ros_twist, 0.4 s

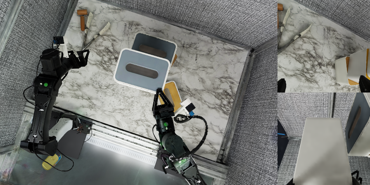R 261 -75 477, 87 49 4, 4 1 -100, 59. L 349 320 288, 78 -13 -61, 20 -87 45, 93. Camera 167 -29 1199, 10 3 -99, 31 -95 0

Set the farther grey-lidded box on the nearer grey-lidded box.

right_twist: {linear: {x: 0.090, y: 0.021, z: -0.013}, angular: {x: -0.01, y: 0.06, z: -0.30}}
right_gripper: {position: 0.044}
left_twist: {linear: {x: 0.000, y: 0.001, z: 0.001}, angular: {x: 0.00, y: 0.00, z: 0.00}}
left_gripper: {position: 0.094}
